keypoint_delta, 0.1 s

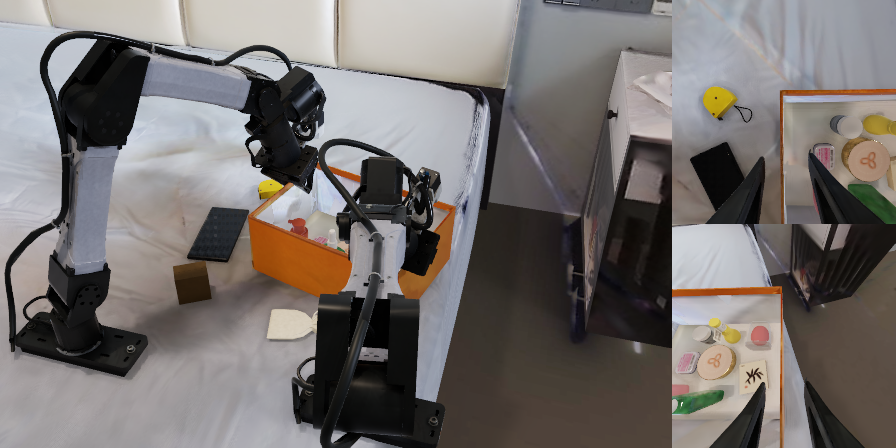R 121 660 821, 41 65 63, 83 1 -55, 37. L -76 683 1045, 21 91 35, 86 0 -50, 41. Camera 787, 0 60 80, 100 1 0

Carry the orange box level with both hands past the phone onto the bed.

R501510504498503495492503502 L499509505495502502503501498
